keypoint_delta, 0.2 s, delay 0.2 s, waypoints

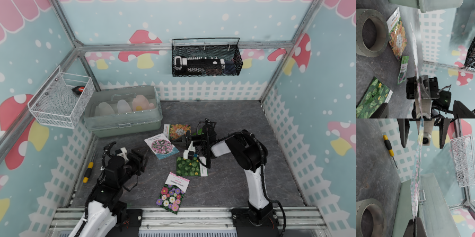R -23 743 435, -99 0 -11, -3 -95 30, 0. L -148 706 357, 48 32 82, 11 -95 30, 66. Camera 881, 0 78 63, 100 0 0

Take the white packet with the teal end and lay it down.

R498510512503497481502497483 L518502520498500500510492500
